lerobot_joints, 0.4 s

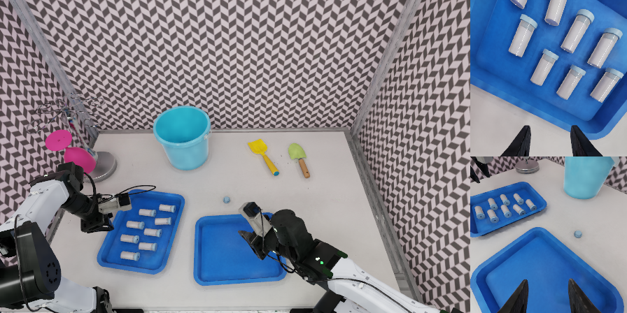R joints 44 48 27 -10 -5 -4, 209 -86 161, 55 65 -52, 77 -64 0, 41. L joints 18 86 62 -63 14 86, 261 342 96, 9 -23 -97, -94 -35 0, 42. Camera -124 -63 881, 64 1 -77, 0 -100 -1
{"right_j1.pos": 43.5, "right_j2.pos": 48.1, "right_j3.pos": 27.4, "right_j4.pos": -10.0, "right_j5.pos": -5.1, "right_j6.pos": -3.7, "right_grip.pos": 44, "left_j1.pos": 17.5, "left_j2.pos": 86.3, "left_j3.pos": 61.6, "left_j4.pos": -63.0, "left_j5.pos": 14.4, "left_j6.pos": 86.4, "left_grip.pos": 45}

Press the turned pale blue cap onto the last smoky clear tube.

{"right_j1.pos": 43.5, "right_j2.pos": 47.6, "right_j3.pos": 27.7, "right_j4.pos": -10.4, "right_j5.pos": -5.1, "right_j6.pos": -3.5, "right_grip.pos": 43, "left_j1.pos": 22.1, "left_j2.pos": 81.3, "left_j3.pos": 64.3, "left_j4.pos": -65.0, "left_j5.pos": 18.3, "left_j6.pos": 66.3, "left_grip.pos": 46}
